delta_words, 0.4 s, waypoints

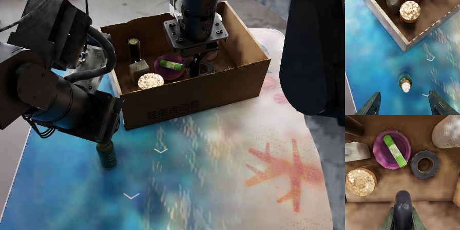R 39 457 508, -4 99 15, 95 -1 31, 22. L -120 423 334, 16 87 47, 95 0 -33, 67. Camera 554, 0 78 63, 100 0 0

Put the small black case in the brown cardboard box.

R left 3 down 28 away 6 tipaway 0 close 15 L right 3 down 39 away 1 tipaway 0 close 13
